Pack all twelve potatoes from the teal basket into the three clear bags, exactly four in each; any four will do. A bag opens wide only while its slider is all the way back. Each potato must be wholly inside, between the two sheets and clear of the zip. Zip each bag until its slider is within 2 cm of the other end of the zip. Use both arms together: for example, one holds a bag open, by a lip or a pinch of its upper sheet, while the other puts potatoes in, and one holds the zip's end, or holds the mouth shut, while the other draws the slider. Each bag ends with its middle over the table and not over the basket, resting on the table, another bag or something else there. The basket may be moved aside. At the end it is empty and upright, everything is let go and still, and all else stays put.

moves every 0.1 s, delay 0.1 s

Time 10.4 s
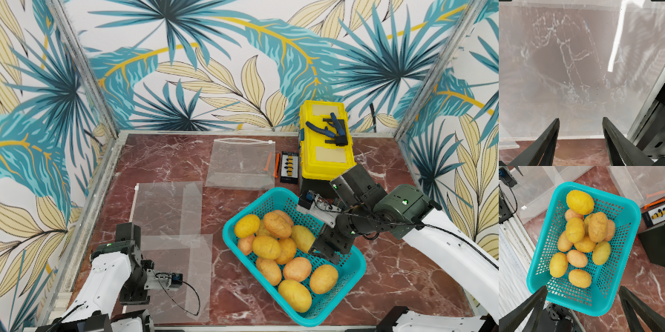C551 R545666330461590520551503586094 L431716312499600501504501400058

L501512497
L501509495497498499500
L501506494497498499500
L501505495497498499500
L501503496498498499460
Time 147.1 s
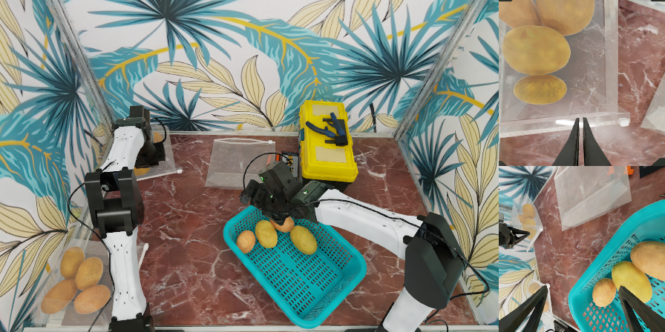C551 R511686361459578547581555480093 L422700409500595530598495517004

R551506454507503483500 L480500533513516508497
R535499472507503489500 L491501521509509508519
R521493488506503493500 L495501517506506507519
R509489500505503497500 L495500517506504507514
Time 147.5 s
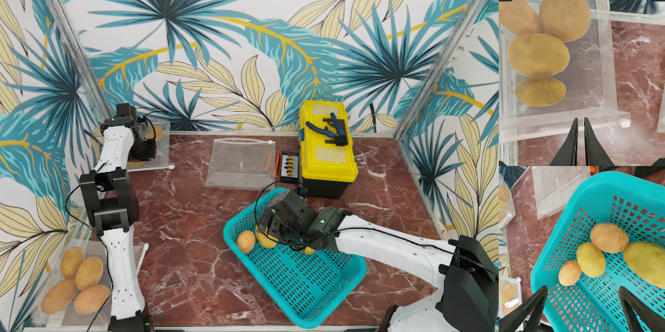C551 R524690347471582549589542482093 L416701415504593536600495503014

R506490501504503499500 L495494518508503507500
R504490500503502499500 L494487519509502507500
R504490500503502500500 L494485518509501507500
R503490499503502500500 L496465516508501506510
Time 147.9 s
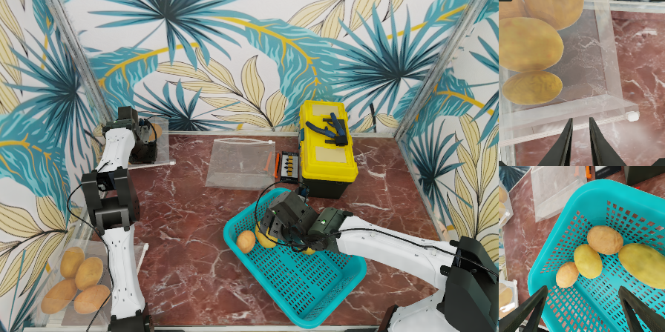C551 R525690347474582551590540481093 L416704415504594535600496500021

R501490500502501501500 L496445516508500505509
R500494500 L509438510506500503515
R500497501 L526448494500500500511
R499498501 L551474479491500498517
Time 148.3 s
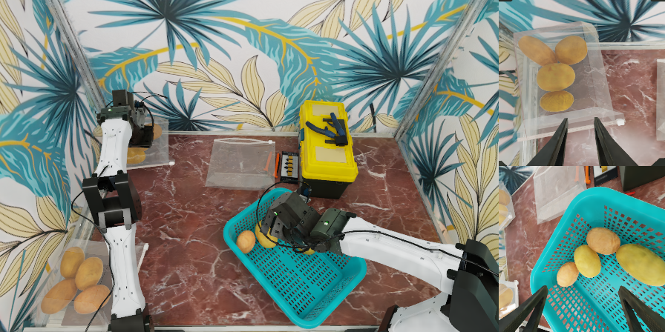C551 R526688347474581552590540481093 L414687423498588548600503499037

R499498501 L567492475487500497511
R498497501 L574500473487499497517
R498497501 L572499473489498498511
R498498501 L564499476492496499514
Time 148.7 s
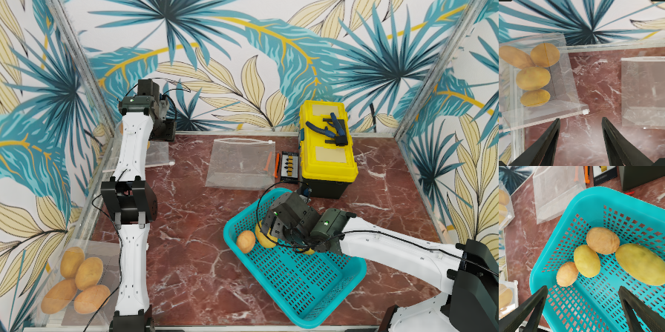C551 R526688347475581552590540481093 L436681421502590544600501493059

R499498501 L557496478495495499508
L553498481496494499505
L552497485499494499500
L550505489500494500500
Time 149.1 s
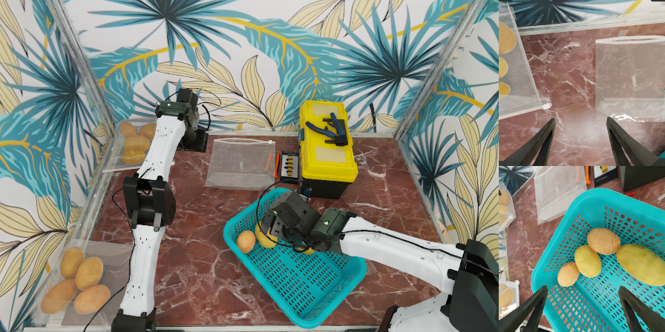C551 R526688347474581553589541481093 L458688415502594535600501492070

L548517489499494500500
L549522489500495500500
L548523492501495499500
L548523494502495499500
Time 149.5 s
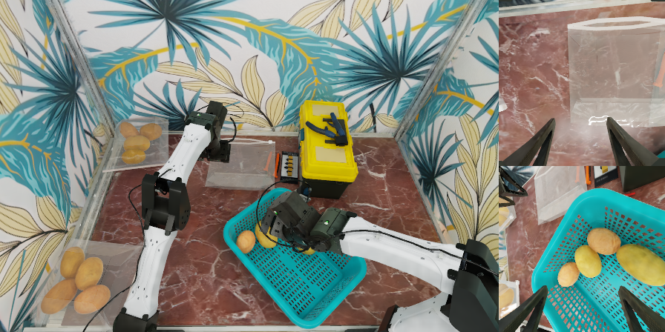C551 R526687347474581553589541481093 L475698412501595531600502491070

L549523497502495498500
L531522497500495499500
L513517497499495500500
L499504498499495501500
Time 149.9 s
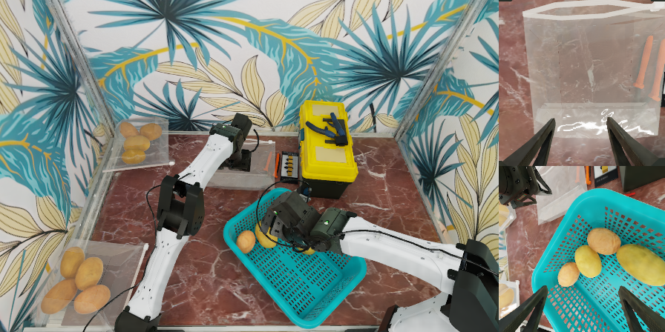C551 R526687347474581553589541481093 L492706410503595532600501490070

L492494501501494501500
L491493500500495501500
L492494499500496500500
L493494499500497500500
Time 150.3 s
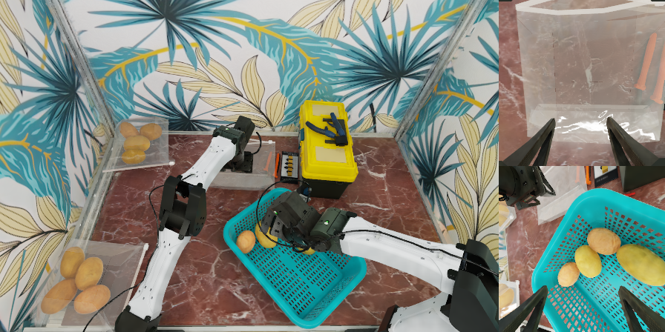C551 R526687347474581553589541481093 L492707410501595533600501493070

L494495498
L496495498
L499495497
L501492498
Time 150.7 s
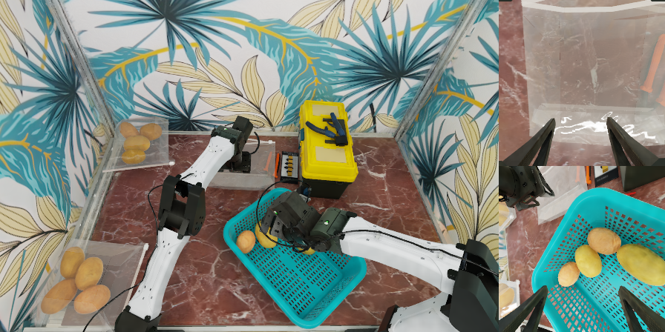C551 R526687347474581552589541481093 L490708410500595532600501495070

L501492499
L501492499
L501494500
L501496500
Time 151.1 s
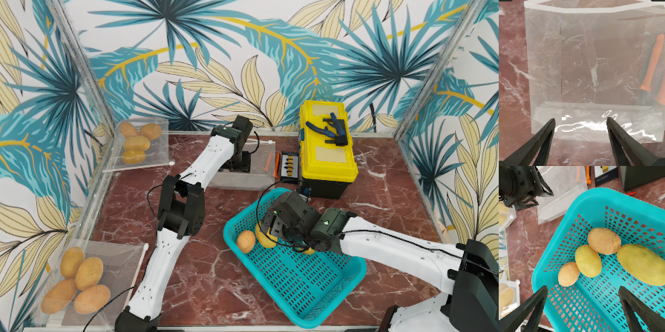C551 R526687347474581552589541481093 L490707410500595532600501495070

hold
L501502500
L501502500
L501502500
L501502501
L501501501
L501501501
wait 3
L499511499
L497521498500501500500
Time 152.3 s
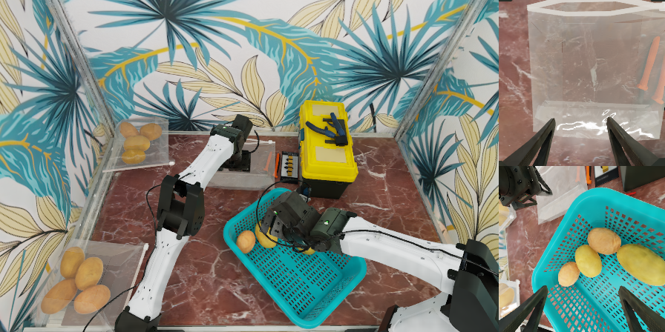C551 R526687347474581552589541481093 L490706410500595533600501495070

L496524496
L497518500
L499510505504501498500
L499510505503501498500
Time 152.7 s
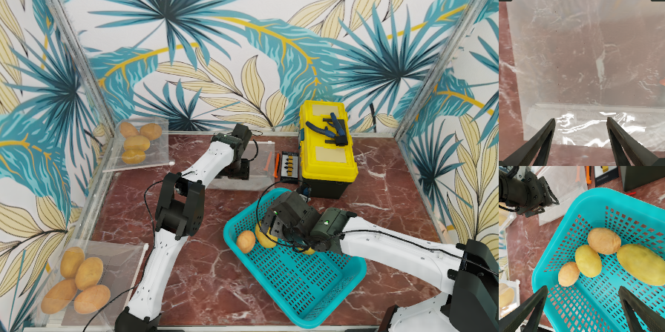C551 R526687347474581552589541481093 L489714407499595530600502495070

L498512503
L497515501
L496519498
L496522496
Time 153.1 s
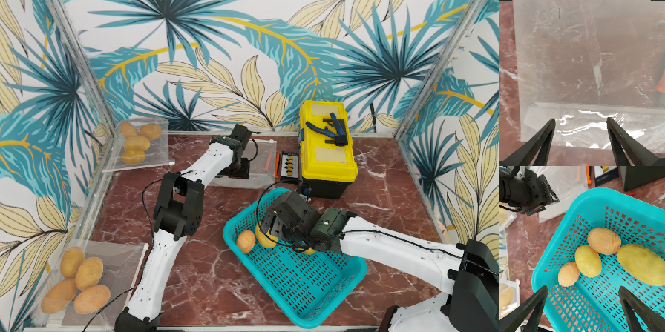C551 R526687347474581552589541481093 L490714410501594535600501494070

L496526495496501501500
L495528493495501501500
L495529491495501502500
L494529489494501502500
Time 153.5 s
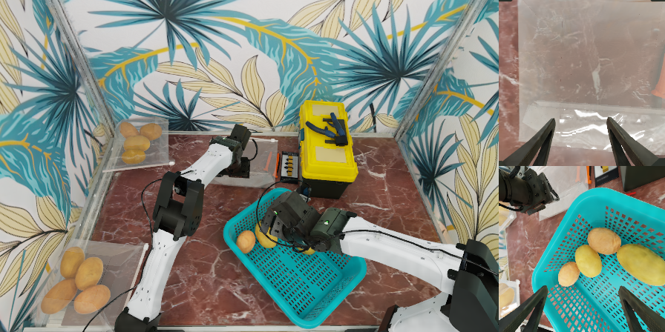C551 R526687347474581552589541481093 L490715411503592538600499494070

L494529488493501502500
L494528487492501503500
L493528487492500503460
L493529487492500503460
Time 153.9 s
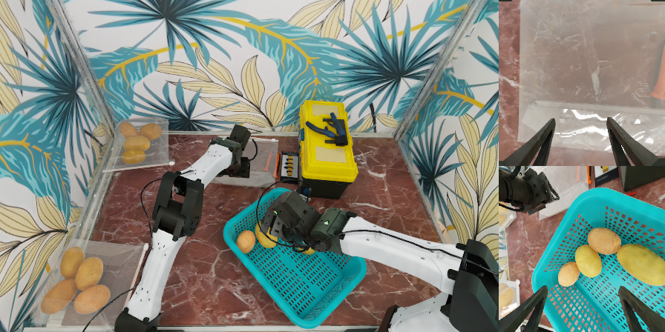C551 R526687347474581552589541481093 L490715412504592539600499494061

L493528487492500503460
L495526486492501503469
L496527486492501503478
L500526485491501502500
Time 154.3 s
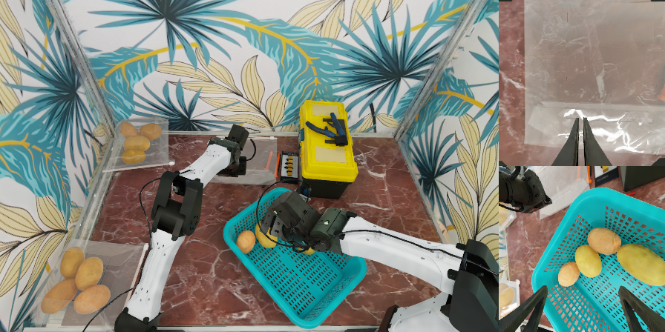C551 R526687347474581552589541481093 L489715413502591540600500495004

L500525484491501502500
L500525484491501502500
L500525485491501502497
L499526485491501502497
L499526485492501502497
L499526485492501502497
L499526485491501502497
L499524485491501502497
L499523485492501502497
L500500500500500500497
hold
L500500499
L501501498
L501501497
L501501497
L501501497
L501501497
L501501497
L501501497
L501501497
L501501497
L496488488495501501497
L490475479490501502497
L471470473491514502497
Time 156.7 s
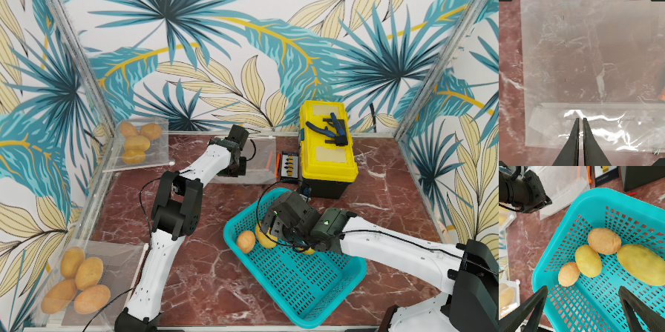C551 R526687347474581552589541481093 L489715412502592539600500494004

L453468470493527502497
L438469472497538500497
L437469479500545498497
L448475485504551496497
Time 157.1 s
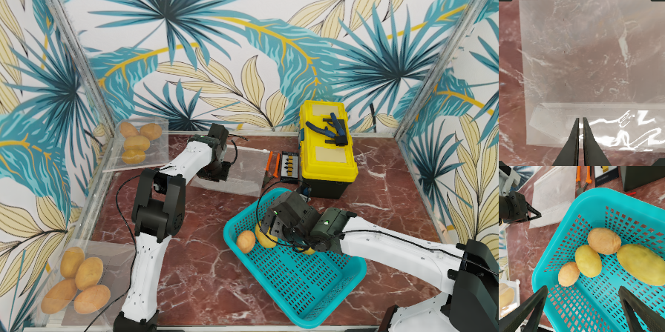C551 R526687347474581552589541481093 L471711402506596527596502473004

L461480486505556495497
L469485483505559494497
L473489480505561494497
L476493477504562494497
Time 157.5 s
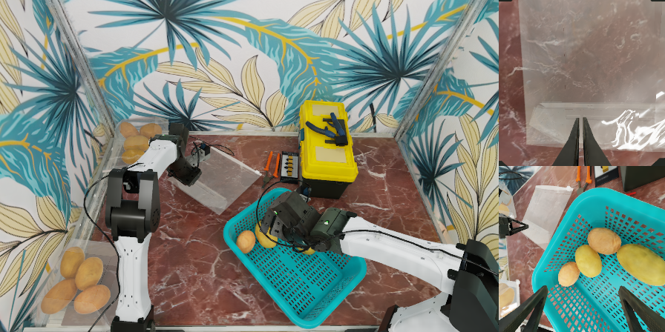C551 R526687347474581552589541481093 L453711399519596519573499432004

L478498477504562495497
L480503479504559495497
L480507478503557495497
L481510474501548496497
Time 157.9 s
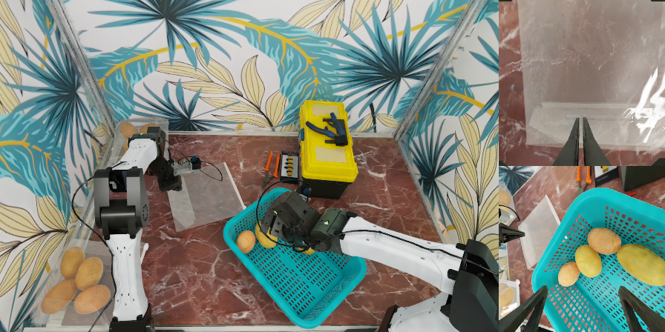C551 R526687347474581552589541481093 L443713394530595506526498404004

L480512471500541497497
L487507477500527498497
L494505482498517499497
L499503486496508499519
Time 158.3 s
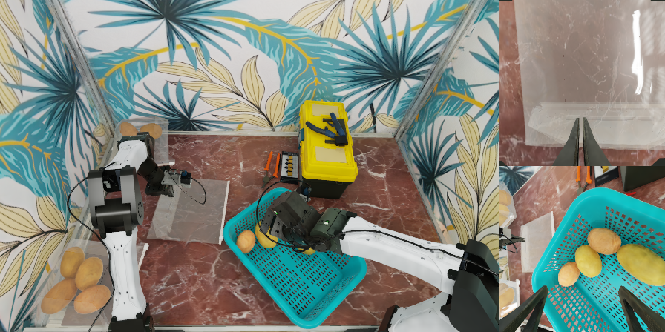C551 R526687347474581552589541481093 L437715391533594499490502401004

L501502487495504499519
L500502490496502500514
L500502493497501500500
L500502495
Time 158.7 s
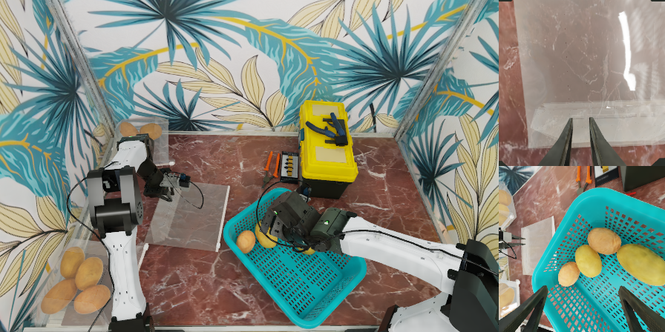C551 R526687347474581552589541481093 L438716389533594496485501401021

L500502496
L500487497498500500518
L501472498498500500518
L507464501499478502510
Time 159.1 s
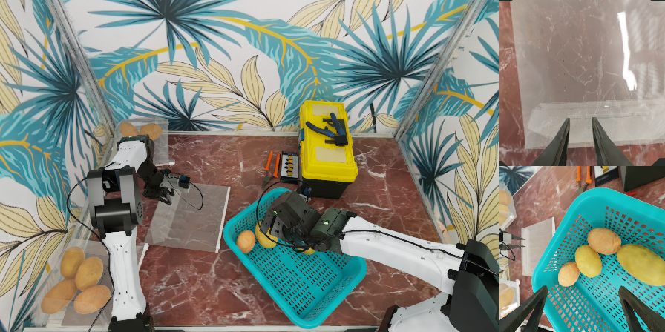C551 R526687347474581552589541481093 L438715387533594492484497401034

L513460505500457505500
L521460505500438508500
L527454516504428511500
L529455523507422512500
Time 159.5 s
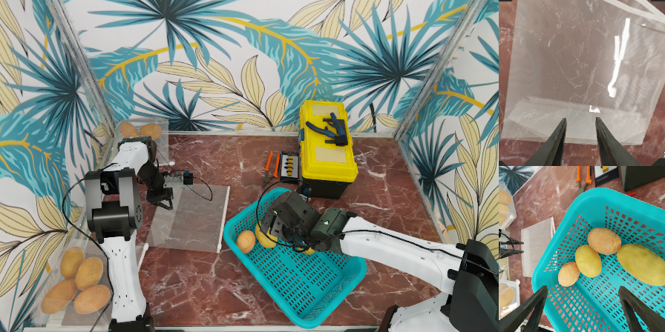C551 R526687347474581552589541481093 L440711380529595492521485403039

L526461525507418512500
L522468523506415511500
L521472521506412511500
L521474519505410508505
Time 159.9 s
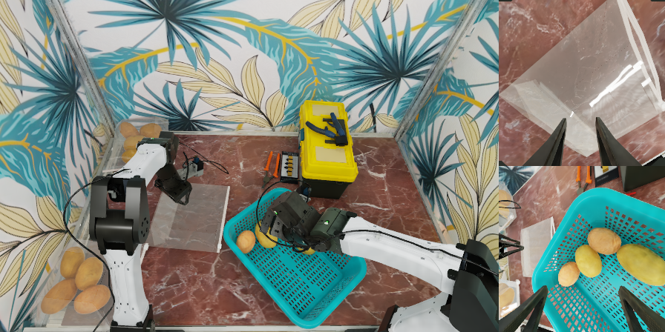C551 R526687347474581552589541481093 L449706379513599503579491439039

L523474517505408505505
L524476516505406503508
L526481516504405501506
L528491512501404499508
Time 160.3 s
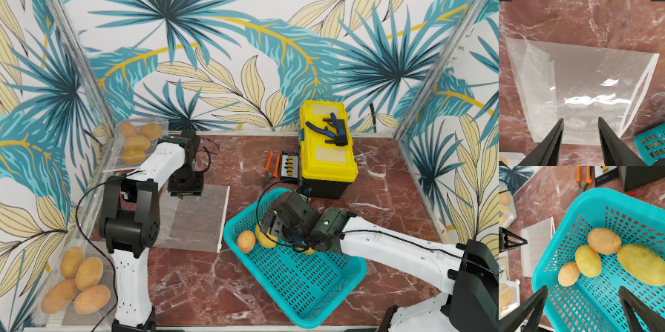C551 R526687347474581552589541481093 L457703378500600504600499509047

L529498508499404498505
L530499506499403497507
L531498506499403498505
L524493507501426498500
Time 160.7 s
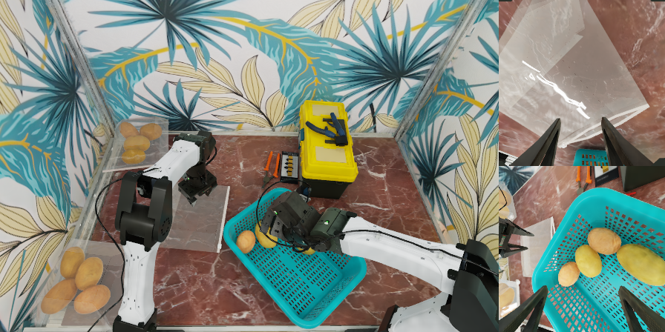C551 R526687347474581552589541481093 L466706377497600497564505577056

L518490508503449497500
L512488508504470497500
L508486509506484497500
L508486510506491498500
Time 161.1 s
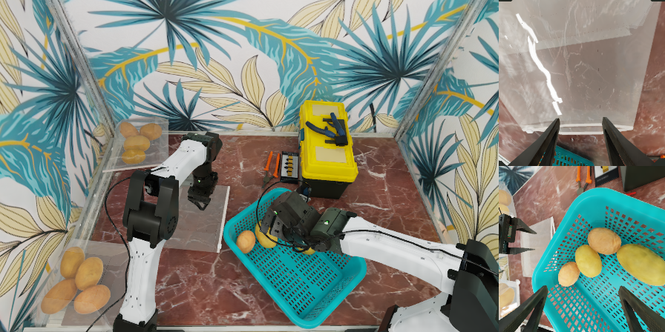C551 R526687347474581552589541481093 L471707377497600493521508597058

L508486511506495497500
L507486511506496497500
L507488509506498498500
L505491506504499498500
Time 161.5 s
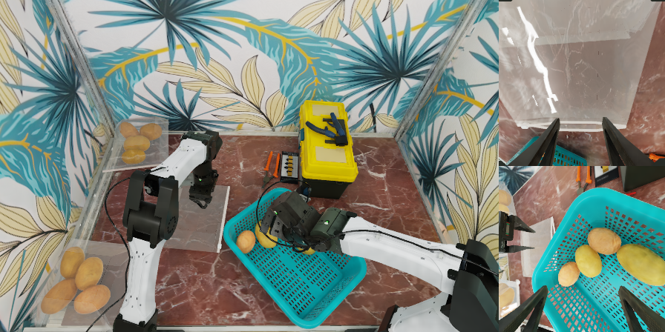C551 R526687347474581552589541481093 L472706378498600494515506599058

L504492505504500499500
L502492505504501499500
L501493504503501499500
L501493503
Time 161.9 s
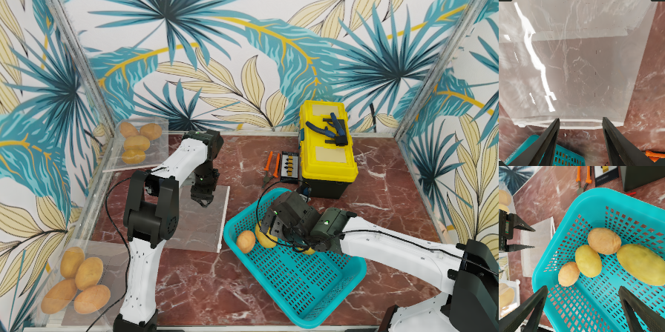C551 R526687347474581552589541481093 L473706379499600496514504599058

L500494502
L500495501
L500498501
hold
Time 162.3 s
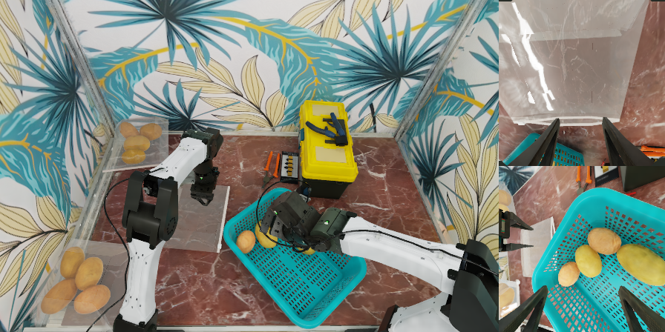C551 R526687347474581552589541481093 L473704380500600498514502599058

hold
L499502499
L499502499
L499502499
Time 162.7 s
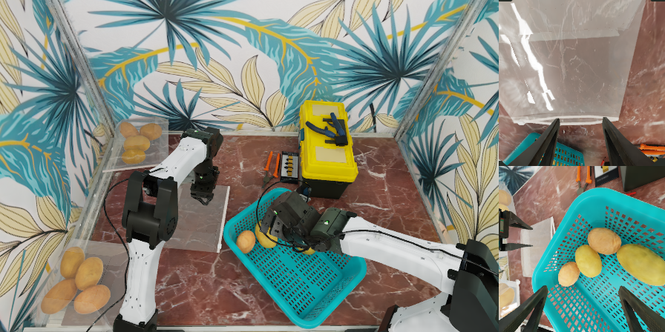C551 R526687347474581552589541481093 L473704380500600498515502599058

L500502499
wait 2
L499502499
L505511498500498500500
L510520497500497500500
L511524496499497500500
L511526497499497500500
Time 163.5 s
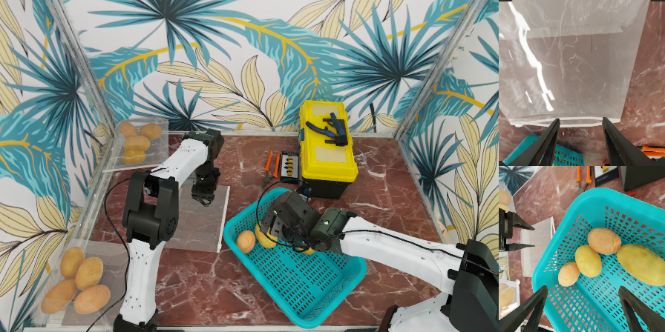C551 R526687347474581552589541481093 L474706379500600498515502599058

L508527499500497500500
L505530498499496501500
L503529498498497501500
L502528499498497501500
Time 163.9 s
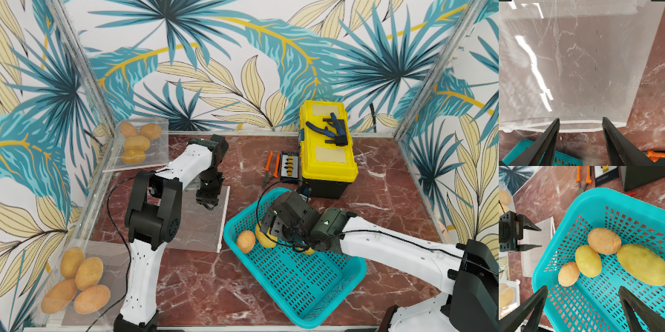C551 R526687347474581552589541481093 L477710379501600500514500599058

L500529498497498501500
L499531496497498502500
L499531496497498502500
L499530496497498502500
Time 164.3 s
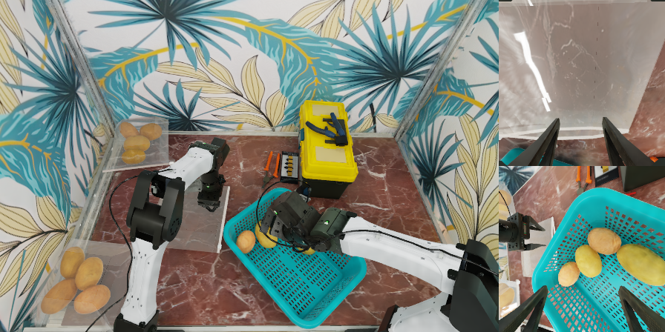C551 R526687347474581552589541481093 L477714380501600501513499599058

L499527496497499501500
L499524495497499502500
L499524495497499502500
L499524495497499502500
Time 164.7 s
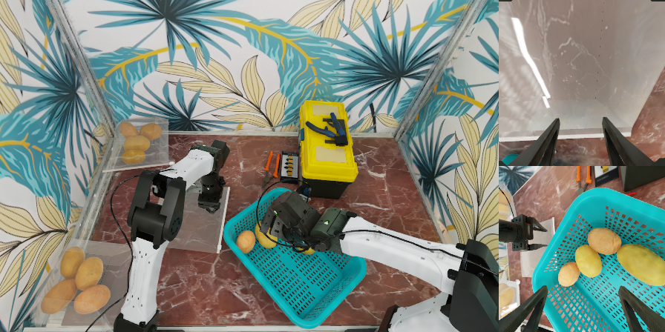C551 R526687347474581552589541481093 L477716380501600501513499599058

L499524495497499502500
L499524495497499502460
L499523494496499502460
L499523496497499502460
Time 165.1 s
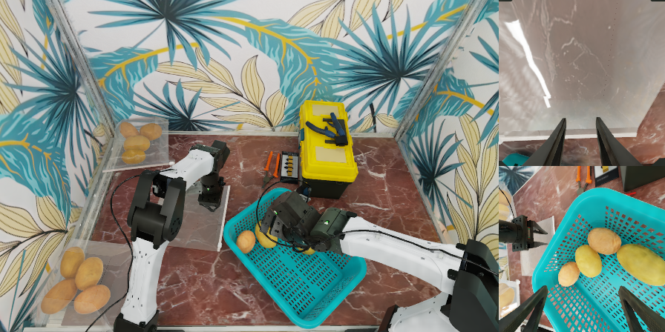C551 R526687347474581552589541481093 L477716379501600500513500599029

L498524496497499502481
L497524494496499502495
L497523493496499502500
L497523493496499502500
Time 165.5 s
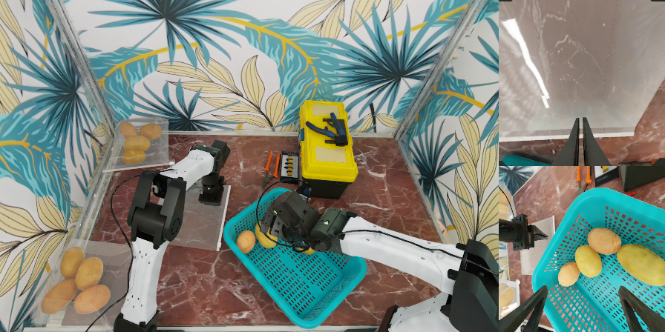C551 R526687347474581552589541481093 L478716380501600502513498599004

L497523493495499502500
L497520492495499502497
L497519492495499502497
L497519493496499502497
L497518493496499502497
L497518493496499502497
L497517493496499502497
L500500500500500500497
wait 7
R497518504501501499493 L498481499498499495497
R495534509501502499493 L496461498496498490497
R494548512501502498489 L493442497496497483497
R495556514500503496493 L487430496497496478497
R493549517501502497500 L481425492498497475497
